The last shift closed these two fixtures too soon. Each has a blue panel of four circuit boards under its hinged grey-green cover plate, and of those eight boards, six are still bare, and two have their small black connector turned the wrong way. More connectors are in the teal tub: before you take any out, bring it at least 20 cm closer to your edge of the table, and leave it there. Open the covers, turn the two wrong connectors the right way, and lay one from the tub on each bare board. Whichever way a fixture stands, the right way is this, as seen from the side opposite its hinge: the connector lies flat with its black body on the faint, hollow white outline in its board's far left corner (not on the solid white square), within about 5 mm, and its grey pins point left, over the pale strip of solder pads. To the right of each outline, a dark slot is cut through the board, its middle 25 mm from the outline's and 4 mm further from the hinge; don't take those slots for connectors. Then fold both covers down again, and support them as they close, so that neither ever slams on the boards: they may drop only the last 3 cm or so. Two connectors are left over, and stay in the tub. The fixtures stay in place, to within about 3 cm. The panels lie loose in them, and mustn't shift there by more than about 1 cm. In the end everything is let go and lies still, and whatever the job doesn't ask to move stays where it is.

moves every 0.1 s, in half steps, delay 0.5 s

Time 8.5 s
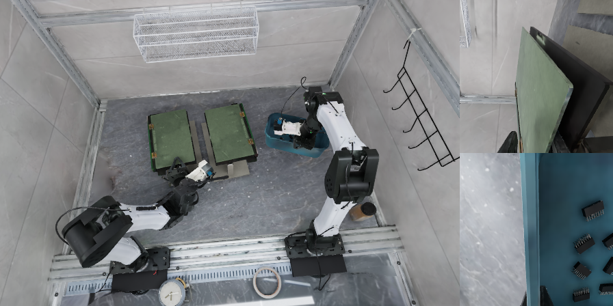C562 R557704360480597484530521593003 L457708359474516595529595492027

R405444433545466515498 L462444497517484403495
R382466441546460528498 L454452496518486399500
R358480443543454537498 L452460494516486397500
R333506449539450547498 L448476492514488397500
R330520469540462549498 L451494488510490396500
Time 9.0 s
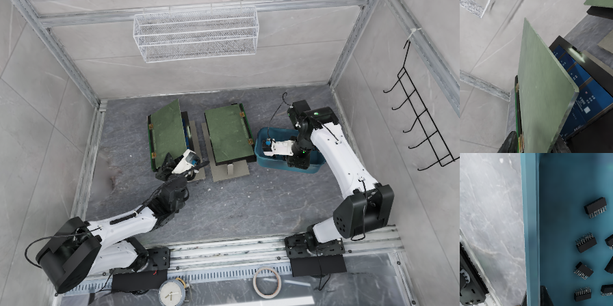C562 R548693333492598485521517596003 L450693358475519595576565508025

R345536486541482547498 L449514484504492398500
R340542494540492549498 L451534482498492398500
R335552503538498551498 L453550480492492399500
R331558511536500551498 L459558483488490401500
R340562520533502545498 L465566483483488402504
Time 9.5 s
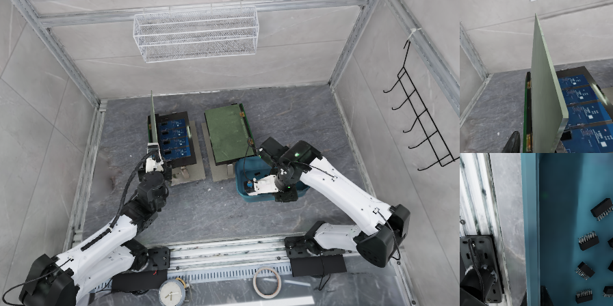C562 R533699308497599484491516598003 L433680356473520594596503526023

R348560522529502542498 L471568486483486404500
R367534534529502544498 L479568490485484407506
R401528531521502536498 L483564493487482409500
R434514527518502529498 L488560495491480413505
R448506524514502525497 L490556497492476417500
